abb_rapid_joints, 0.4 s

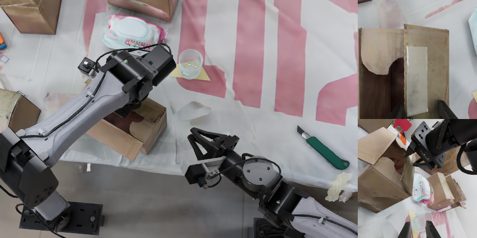R joints 56 58 22 27 3 -53, 201 -21 195, 59 79 -18, 57 -25 78, 19. L joints -38 101 91 -81 -25 -103, 299 172 160, 25 35 -91, 90 -44 8, 40. Camera -5 10 978, 30 1 -96, 8 -100 2
T_ROB_R: MoveAbsJ [55.5,58.1,21.6,26.9,3.0,-52.8], vmax, fine, tool0;
T_ROB_R: g_MoveTo 19.0;
T_ROB_L: MoveAbsJ [-37.9,100.9,91.4,-80.9,-24.6,-103.2], vmax, fine, tool0;
T_ROB_L: g_MoveTo 39.5;

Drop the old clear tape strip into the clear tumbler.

T_ROB_R: g_MoveTo 20.3;
T_ROB_L: MoveAbsJ [-37.9,101.2,88.9,-79.5,-24.6,-103.2], vmax, fine, tool0;
T_ROB_L: g_MoveTo 38.6;
